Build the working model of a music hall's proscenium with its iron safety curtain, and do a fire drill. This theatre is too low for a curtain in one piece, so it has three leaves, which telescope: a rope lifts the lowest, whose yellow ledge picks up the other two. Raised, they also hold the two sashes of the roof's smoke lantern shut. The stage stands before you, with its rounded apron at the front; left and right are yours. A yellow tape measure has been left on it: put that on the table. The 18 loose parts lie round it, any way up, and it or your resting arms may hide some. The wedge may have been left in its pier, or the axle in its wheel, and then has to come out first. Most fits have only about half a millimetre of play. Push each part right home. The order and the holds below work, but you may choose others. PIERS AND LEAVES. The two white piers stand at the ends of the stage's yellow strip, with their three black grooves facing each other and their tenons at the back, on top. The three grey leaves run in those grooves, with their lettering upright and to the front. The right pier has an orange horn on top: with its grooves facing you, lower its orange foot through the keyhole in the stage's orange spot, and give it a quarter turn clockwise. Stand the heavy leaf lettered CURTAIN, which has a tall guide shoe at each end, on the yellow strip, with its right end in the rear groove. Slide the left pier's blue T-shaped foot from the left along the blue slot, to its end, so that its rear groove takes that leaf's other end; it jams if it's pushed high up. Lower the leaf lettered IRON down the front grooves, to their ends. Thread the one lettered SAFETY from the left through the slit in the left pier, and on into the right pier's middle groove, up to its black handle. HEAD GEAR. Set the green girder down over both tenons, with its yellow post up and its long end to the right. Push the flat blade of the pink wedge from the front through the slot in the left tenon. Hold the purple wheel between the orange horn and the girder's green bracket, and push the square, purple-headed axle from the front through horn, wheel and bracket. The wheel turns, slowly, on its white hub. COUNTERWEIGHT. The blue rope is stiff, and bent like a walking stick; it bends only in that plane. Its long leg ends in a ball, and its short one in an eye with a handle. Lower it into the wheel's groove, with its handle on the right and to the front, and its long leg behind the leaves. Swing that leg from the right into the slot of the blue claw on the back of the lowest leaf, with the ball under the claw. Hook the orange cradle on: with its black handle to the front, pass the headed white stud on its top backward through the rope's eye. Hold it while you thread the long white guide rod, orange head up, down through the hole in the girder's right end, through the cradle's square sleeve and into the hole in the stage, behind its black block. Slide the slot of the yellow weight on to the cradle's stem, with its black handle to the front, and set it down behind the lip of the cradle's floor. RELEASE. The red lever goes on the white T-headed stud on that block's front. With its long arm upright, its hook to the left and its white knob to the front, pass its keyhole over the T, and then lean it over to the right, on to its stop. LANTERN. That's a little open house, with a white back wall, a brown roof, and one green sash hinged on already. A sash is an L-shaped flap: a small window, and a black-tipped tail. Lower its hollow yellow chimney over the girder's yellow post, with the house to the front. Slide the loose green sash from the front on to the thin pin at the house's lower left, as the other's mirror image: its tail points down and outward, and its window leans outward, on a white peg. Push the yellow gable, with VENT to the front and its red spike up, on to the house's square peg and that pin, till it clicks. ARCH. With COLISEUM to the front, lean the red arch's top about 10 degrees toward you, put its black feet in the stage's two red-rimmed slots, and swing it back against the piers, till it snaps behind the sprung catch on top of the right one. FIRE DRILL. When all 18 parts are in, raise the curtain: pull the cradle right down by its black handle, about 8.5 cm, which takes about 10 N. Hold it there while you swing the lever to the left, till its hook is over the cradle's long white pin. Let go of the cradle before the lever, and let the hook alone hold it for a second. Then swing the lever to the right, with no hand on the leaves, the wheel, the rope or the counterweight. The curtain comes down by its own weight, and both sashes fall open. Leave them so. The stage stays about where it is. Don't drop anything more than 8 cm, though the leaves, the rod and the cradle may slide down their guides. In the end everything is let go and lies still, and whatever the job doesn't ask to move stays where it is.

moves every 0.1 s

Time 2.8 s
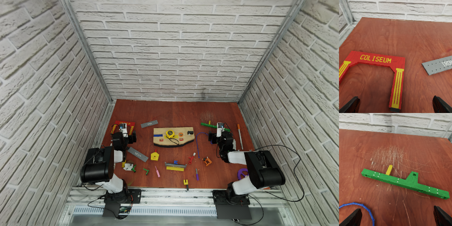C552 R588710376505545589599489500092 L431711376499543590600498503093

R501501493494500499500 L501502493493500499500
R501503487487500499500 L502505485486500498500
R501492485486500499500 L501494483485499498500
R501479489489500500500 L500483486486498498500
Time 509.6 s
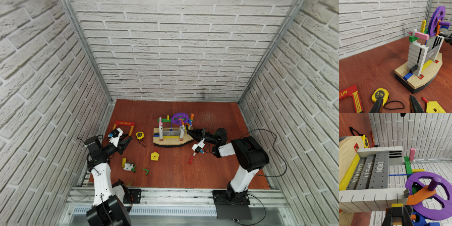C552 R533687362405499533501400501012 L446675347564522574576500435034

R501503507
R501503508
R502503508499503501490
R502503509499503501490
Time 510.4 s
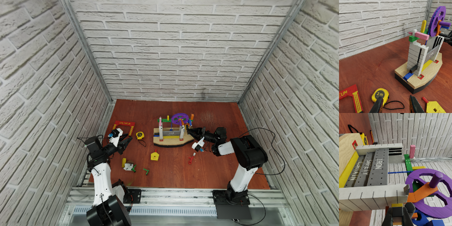C552 R533687364406499533502400502012 L446675347564522574576500435034

R501503504
R501503504
R501503504
R501502503
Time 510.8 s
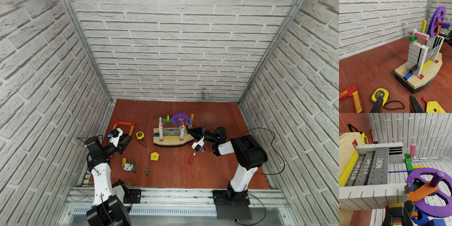C552 R533688364406499533502400502012 L446675347564522574576500435034

R501502502
R500501501
hold
hold
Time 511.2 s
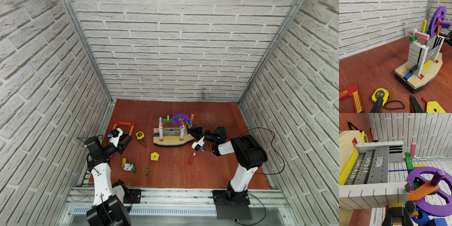C552 R533688365406499534502400502012 L446675347564522574576500435034

hold
hold
hold
R499501502
R498502504
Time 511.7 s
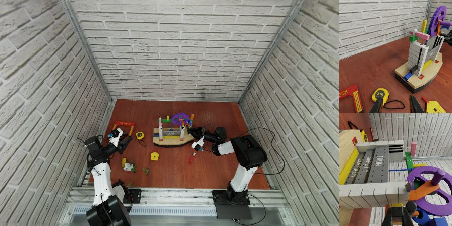C552 R533688365406499535501400502012 L446675347563522574576500435034

R499502506
R500500507
R500499507
R501498506
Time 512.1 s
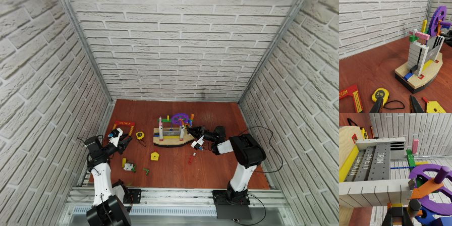C552 R533689367406499535501400502012 L446675347563522574576500435034

R501498504
R501499502
R501499502
R501499502
R501499501
R501499501
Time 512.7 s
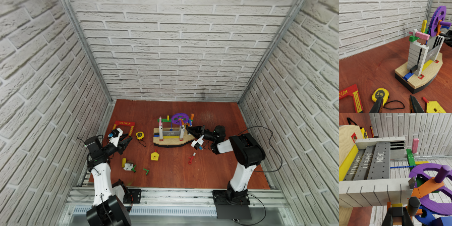C552 R533689368406499535501400502012 L446675347563522574576500435034

R501499501
R501499501
hold
hold
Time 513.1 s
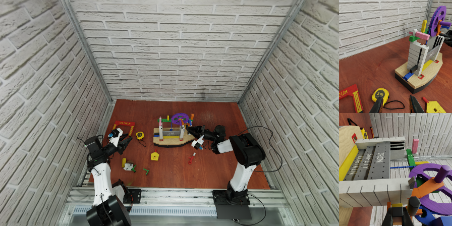C552 R533689368406499534501400502012 L446675347563522574576500435034

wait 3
R500500501
R499502501500502500490
R498503502
R498504501
R499504501
R499504501
R499504501
